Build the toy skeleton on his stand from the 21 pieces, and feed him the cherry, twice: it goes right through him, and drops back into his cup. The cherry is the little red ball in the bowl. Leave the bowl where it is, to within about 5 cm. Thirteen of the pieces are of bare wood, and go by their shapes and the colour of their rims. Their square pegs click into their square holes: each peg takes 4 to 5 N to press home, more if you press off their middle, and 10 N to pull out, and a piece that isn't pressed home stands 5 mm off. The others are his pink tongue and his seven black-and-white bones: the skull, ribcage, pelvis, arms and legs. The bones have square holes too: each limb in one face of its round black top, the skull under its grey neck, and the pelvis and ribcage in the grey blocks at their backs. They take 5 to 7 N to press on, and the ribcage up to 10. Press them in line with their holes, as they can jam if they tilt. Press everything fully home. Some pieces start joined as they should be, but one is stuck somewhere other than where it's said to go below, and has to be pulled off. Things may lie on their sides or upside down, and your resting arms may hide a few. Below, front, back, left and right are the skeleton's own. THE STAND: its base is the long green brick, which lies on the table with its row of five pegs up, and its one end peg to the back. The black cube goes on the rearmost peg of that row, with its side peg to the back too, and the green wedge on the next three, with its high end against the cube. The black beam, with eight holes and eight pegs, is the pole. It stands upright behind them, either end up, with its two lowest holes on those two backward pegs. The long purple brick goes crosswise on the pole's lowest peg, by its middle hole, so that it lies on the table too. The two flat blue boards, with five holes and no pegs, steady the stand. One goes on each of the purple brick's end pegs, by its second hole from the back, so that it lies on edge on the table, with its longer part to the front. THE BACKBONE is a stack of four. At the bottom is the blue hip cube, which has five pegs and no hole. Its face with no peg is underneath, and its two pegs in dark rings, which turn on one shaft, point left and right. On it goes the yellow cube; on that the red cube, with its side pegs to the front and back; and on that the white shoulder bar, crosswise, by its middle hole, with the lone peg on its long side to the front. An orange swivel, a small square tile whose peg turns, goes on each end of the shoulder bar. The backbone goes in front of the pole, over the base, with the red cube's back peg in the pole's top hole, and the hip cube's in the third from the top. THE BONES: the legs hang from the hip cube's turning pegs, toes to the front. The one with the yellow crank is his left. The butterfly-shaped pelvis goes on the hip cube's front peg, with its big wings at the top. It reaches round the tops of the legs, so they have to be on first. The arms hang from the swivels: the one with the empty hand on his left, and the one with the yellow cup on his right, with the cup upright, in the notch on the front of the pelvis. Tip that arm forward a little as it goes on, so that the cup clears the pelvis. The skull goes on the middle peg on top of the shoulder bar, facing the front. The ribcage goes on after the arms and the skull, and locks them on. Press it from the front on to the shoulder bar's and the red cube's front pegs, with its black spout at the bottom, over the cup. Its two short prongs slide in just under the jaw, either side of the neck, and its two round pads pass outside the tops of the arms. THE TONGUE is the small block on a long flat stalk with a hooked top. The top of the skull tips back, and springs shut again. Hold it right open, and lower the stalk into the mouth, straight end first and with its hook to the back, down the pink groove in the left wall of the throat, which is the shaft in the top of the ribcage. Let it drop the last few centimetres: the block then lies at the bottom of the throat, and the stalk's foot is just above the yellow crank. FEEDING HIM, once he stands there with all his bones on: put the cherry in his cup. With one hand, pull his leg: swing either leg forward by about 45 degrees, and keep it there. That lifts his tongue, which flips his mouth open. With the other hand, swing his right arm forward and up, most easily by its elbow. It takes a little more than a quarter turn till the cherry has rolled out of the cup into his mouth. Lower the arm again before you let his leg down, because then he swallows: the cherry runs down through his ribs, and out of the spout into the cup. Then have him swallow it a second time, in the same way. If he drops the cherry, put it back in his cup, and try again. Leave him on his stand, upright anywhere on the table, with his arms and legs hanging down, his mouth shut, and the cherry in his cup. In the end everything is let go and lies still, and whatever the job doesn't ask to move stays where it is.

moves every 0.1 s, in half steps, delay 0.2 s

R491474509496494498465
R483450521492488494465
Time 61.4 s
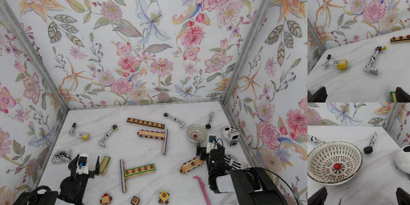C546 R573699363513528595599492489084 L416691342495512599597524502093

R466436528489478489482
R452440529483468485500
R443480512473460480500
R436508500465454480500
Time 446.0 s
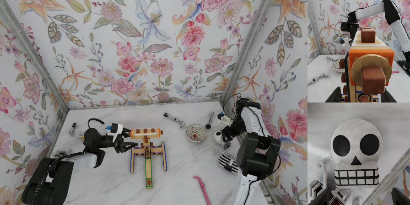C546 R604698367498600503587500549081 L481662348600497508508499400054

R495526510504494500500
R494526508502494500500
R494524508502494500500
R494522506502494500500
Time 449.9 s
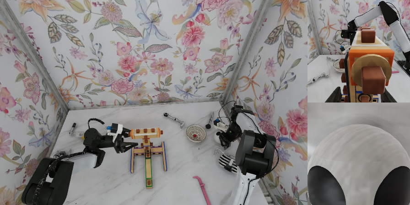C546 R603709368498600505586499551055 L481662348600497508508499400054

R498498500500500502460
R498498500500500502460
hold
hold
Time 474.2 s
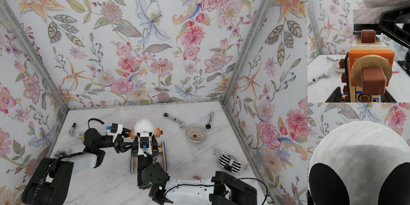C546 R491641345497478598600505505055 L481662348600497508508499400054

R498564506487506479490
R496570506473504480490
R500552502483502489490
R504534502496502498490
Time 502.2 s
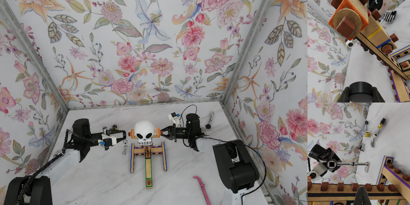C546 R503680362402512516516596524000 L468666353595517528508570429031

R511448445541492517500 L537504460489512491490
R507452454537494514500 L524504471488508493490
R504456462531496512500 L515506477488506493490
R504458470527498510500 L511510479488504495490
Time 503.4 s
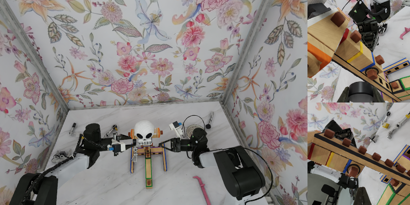C546 R503677346400500507503589546000 L478669349597515521507566425031

R500474504508506504500 L503512484494504498490
R502476506506508504500 L501512484494504498490
R502476506506508504500 L501512484494504498490
R502478506504508502500 L501510482492504498490
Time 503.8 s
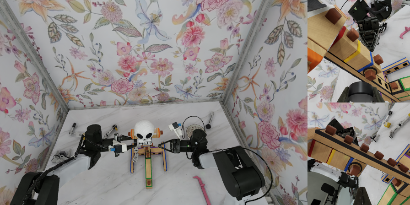C546 R503677346400500506503588547000 L478670349596515522507566425031

R501478508504508502500 L501510482492504498490
R501478508504508502500 L501512482492504498490
R501480508504508502500 L501512482492504498490
R500480508504508502500 L501512480492504500490
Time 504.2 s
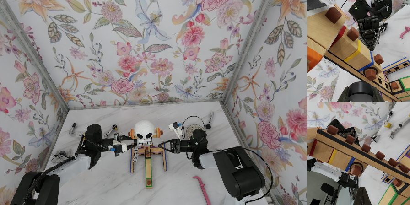C546 R503676346400499506503588548000 L478670349596515522507566425031

R500480508504508502500 L501512480492504500490
R501480508504508502500 L501512480492504500490
R501480508504508502500 L501512480492504500490
R501480510504508502500 L501512480492504500490
R501480510504508502500 L501512480492504500490
R501480510504508502500 L501510482492504500490
R501480510504508502500 L501506484494504498490
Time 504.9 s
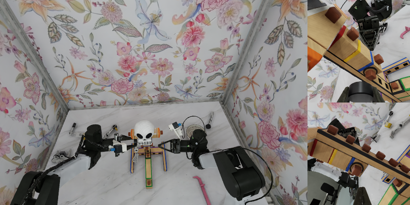C546 R503676345400499506502588548000 L478670349596515522507565424031

R501480510504508502500 L501498490
R501482508502508502500 L501496490
R501488508502506502500 L502492492
R500494506 L500492492
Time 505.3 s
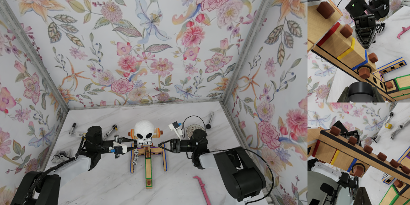C546 R503674346400499508503587549000 L478672348596516521507563423031

R500498504 L502492492
L500492492
L500492492
L500492492
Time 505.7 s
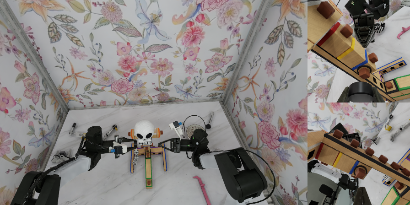C546 R503674346400498509503587549000 L478672348596516521507563422031

L502492492
L502492492
L500492494
L500492494
L500492494
L500492494
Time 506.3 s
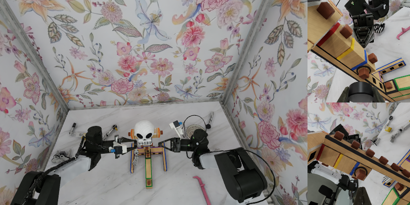C546 R503673347400498509503587550000 L478672348597516521506562422031

L500492494
L500492496
L500492498
L500494498
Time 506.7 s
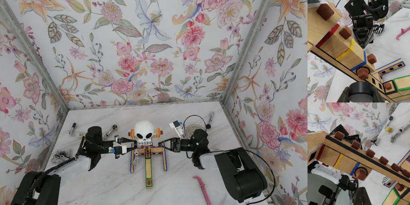C546 R503674346400498509503587550000 L478672347597515520506562422031

L500494500
L500494500
L500494500
L500494500
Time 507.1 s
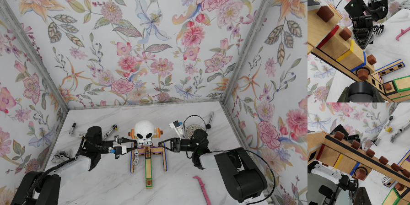C546 R503674346400498509503587549000 L478672347597515519506563422031

L500494500
R494502500 L504498500504500500490
R486502499 L506500500508500500490
R486502499 L506500500506500500490
R486502503 L506504500508500500490
R486502505 L506508502508498500490
R488502507 L506510502508498500490
R484502507 L508512504508498500490
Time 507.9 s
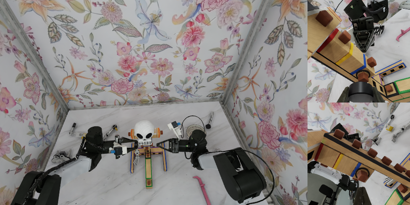C546 R500674345400498508502587549000 L479671346597513519505565424031

R483502509 L507512508508496502490
R483502509 L507516510506496502490
R489502511 L503518510
R495502514 L501520512
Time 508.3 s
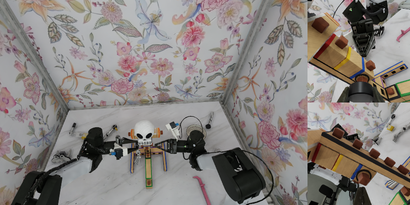C546 R498674344400498508502587549000 L481670346598512518505568427031

R497502514 L499520512
R497502514 L499520512498496504490
R497500514 L499522512498496504490
R497500512 L499522512498496504490
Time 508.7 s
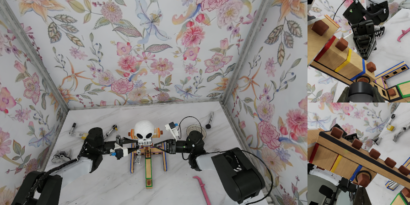C546 R498674345400498509503587549000 L481670346598512518505569428031

R497500512 L499522512498494504490
R497500512 L499522512498494504490
R497500512 L499522512498494504490
R497500512 L499520510498496504490
R497500512 L499522510498496504490
R497498512 L499520510498496504490
R498498508 L499520510496496504490
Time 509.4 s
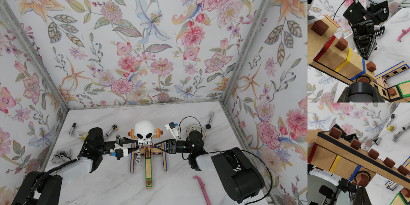C546 R497674345400498509503587549000 L481670346598512518505569428031

R500498504 L499522510496496504490
L499520510496496502490
L499520510496496502490
L503522510496496504490
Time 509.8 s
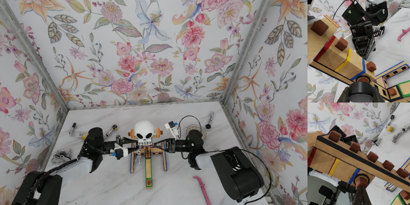C546 R497674346400498509503587549000 L481670346598512518505570428031

L509524511494496506490
L507524510494496506490
L505524512494496506490
L501522516496494504490
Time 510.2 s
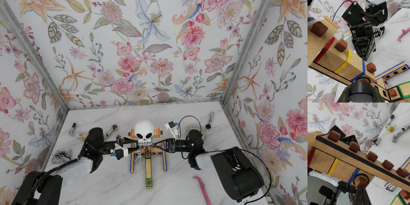C546 R497674346400498509503587549000 L482670345598512518505570428031

L501520516496494504490
L501520516496494504490
L499518516496494504490
L501518514496494504490
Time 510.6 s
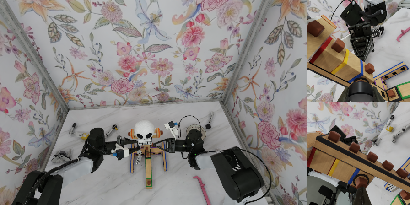C546 R497674346400498509503587549000 L482671345598512518504569428031

L501518514496494504490
L501518514496496504490
L501518514496496504490
L499518514496496504490
L499518514496496504490
L499516514496496504490
L499518514496496504490
L501516514496496504490
L501520518496494504490
L501524520496494506490
L501526522496492506490
L499526524496492506490
L499522522496494506490
L501518520496494506490
L501508514498496504490
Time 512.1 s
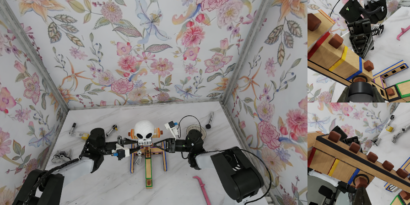C546 R497674346400498509503587549000 L482673346597514519505568427031

L501498508500498502490
L501498508
L501498510
L501498510
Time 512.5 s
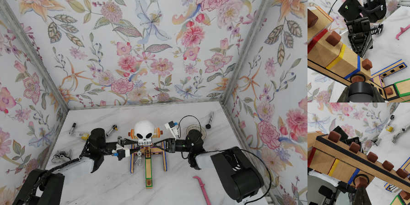C546 R497674346400498509503587549000 L482673346597514519504567426031

L501498510
L501498510
L501498510
L501498508
L500500508
L500504506
L500504504
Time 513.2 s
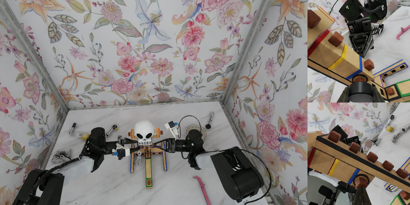C546 R497674346400498509503587549000 L482673346597514519504568426031

L500502506
L500502506
L500502506
L500502506
L500502506
L500504504
L500504504
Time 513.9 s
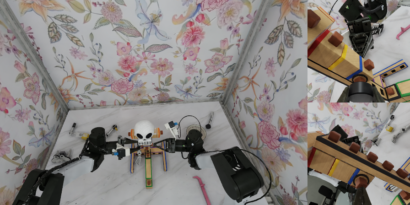C546 R497674346400498509503587549000 L482673347597514519504568427031

L500504502
L500504502
L500504502
hold
hold
L500504502
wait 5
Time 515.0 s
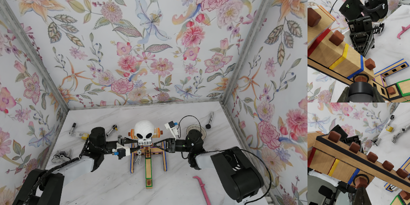C546 R497674346400498509503587549000 L482673347597515519504568427031

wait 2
L506500500
L512500501502502500490
L512500501
L508498500
L504498498
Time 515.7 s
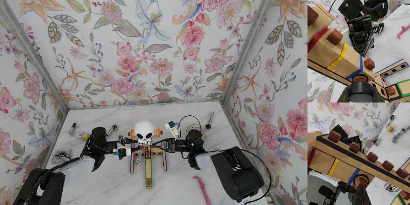C546 R497674346400498509503587549000 L483673347597515519504568426031

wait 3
R498500498 L504498496
R494500496 L506498494
R492500494500498500500 L508498495502502498490
R492500494 L506498494
R490500493 L506498494
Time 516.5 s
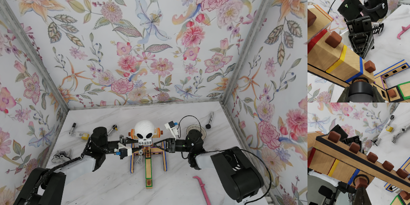C546 R497674346400498509503587549000 L484673347597515519504568427031

R489500491 L506498494
R488500493 L506498494
R488500493 L508498493
R489500491 L508498493
R489500491 L508498493
R483500487500494500500 L513498489500506498490
R479500483500492500500 L517496485502508498490
R475498478500490500500 L521494481502510498490
R471498476500488500500 L525494478502512496490
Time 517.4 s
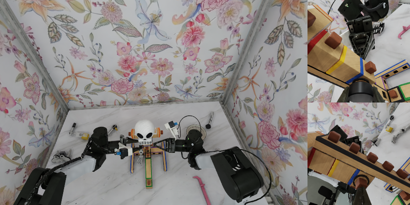C546 R497674346400498510503587549000 L484673347597515519504568427031

R473498476500488500500 L521492479502512496490
R473498476500488500500 L521492477502514496490
R473498476500488500500 L522492475502514496490
R473498476502488500500 L522492475502514496490
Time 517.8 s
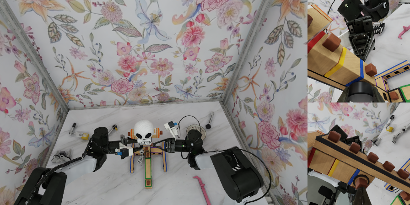C546 R497674346400498509503587549000 L485673347597515519504569428031

R479498483500492500500 L515494481502510498490
R483500487500494500500 L511496485500508498490
R487500491500496500500 L507498488500506498490
R490500495 L502498492500504498490
R492500496500498500500 L500500494
R496500500500500500500 L496500496498502500490
R500500504500502500500 L492502500498500500490
L494502500
L494502500
L494502500
L494502500
L494502500
L496502498
L496502496
L498502496
L498502496
L498502496
L498502496
L498502496
L498502496
R518500499 L500500498500500500516
R536500500 L500500500500500500516
R534502498 L500500500500500500514
R527502492
R511502483 L468496496
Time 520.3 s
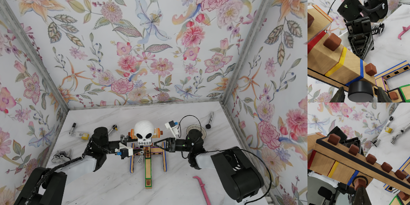C546 R499674348401498512504587549000 L485673347597515519504569427045

R507502480500494500500 L436492490
R507502480500494500500 L428484496488496501500
R507502480500494500500 L440476494474498502500
R507502480500494500500 L464472496458498501489
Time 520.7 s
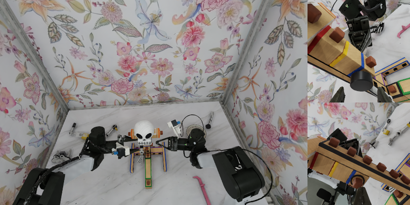C546 R500674349401498512505587549000 L477672348597515521506568427045

R507502480500494500500 L476466504450496503489
R507502480500494500500 L478466505444490505494
R505502482 L478470505438486504500
R505498486 L478476503434482506500
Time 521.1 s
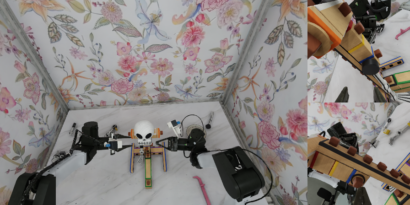C546 R500674347401499510504587549000 L472667351596520519507550414035

R504496494 L476480506433478508500
R504496496 L475486510435474510500
R504498498 L475494514435470512500
R504498498 L477506517437466516500
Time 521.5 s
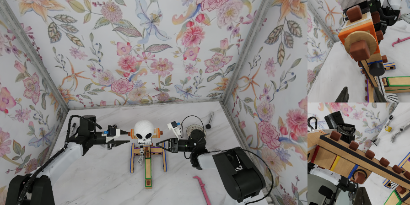C546 R500674346400498509503587549000 L470662352594527520512528405035

L477510521437464516500
R504498498 L474518524439460518500
L474524528441460520500
L472530530445456521500
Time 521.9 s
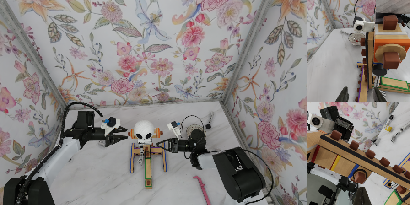C546 R500674346400498509503587549000 L467661355589538524525503403035

L472530532447454521500
L472532532451452521500
L470530538455450521500
L469532542459448521500
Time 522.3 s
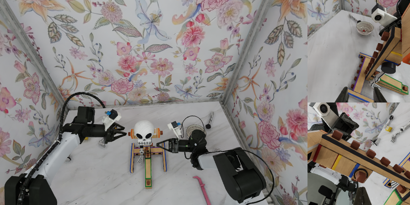C546 R501674346400498509503587549000 L463663359580552530544483412035

L469532542461446522500
L469532544465444522500
L467530548469442522500
L465528550475440520500
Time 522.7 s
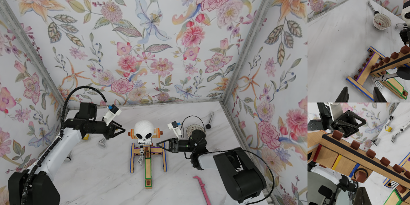C546 R501674346400498509503587549000 L460667365567565536565473429035

L461528554477436521500
L459526554481434519500
L458524558485434519500
L458522558489432517500
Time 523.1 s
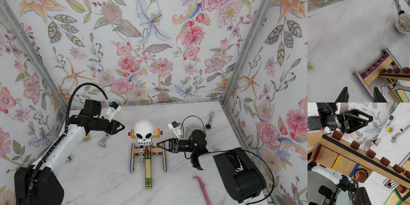C546 R501674346400498509503587549000 L456671373548576544585472456035

L458518560493432516500
L458516560499430514500
L458512562503430514500
L458510562507430514500
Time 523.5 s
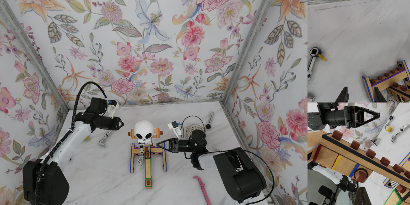C546 R501674346400498509503587549000 L453676378531582549595475481035

L460506566511430513500
L460506564515430513500
L460508562517428513500
L460514556519428515500
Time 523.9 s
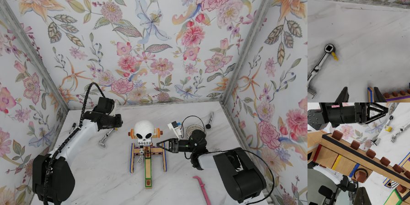C546 R501674346400498509503587549000 L450680385511584553598481510035

L461520552519428515500
L461542540515430521500
L462558530510432525500
L463572508498446530500
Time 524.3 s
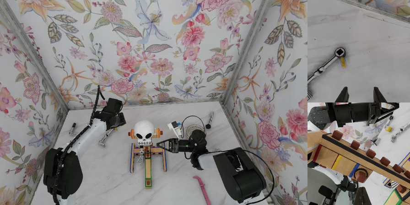C546 R501674346400498509503587549000 L447688391490583555592486538035

L463578488488460531500
L463556480486474529500
L465534478488482525500
L473506486495488520500
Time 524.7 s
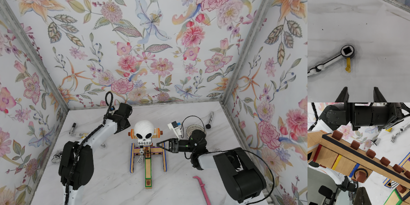C546 R501674346400498509503587549000 L445702391472584546584498554035

L478492493499492516500
L482490497501492514500
L482492497501494514500
L482494497501494514500
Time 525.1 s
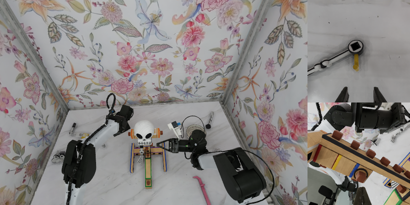C546 R501674346400498509503587549000 L444704389469585543583502556035

L482494497501494514500
L482494497501494514500
L482494497501494514500
L482494499501494514500
L484494499503494514500
L486496499501496512500
L488496497501496512500
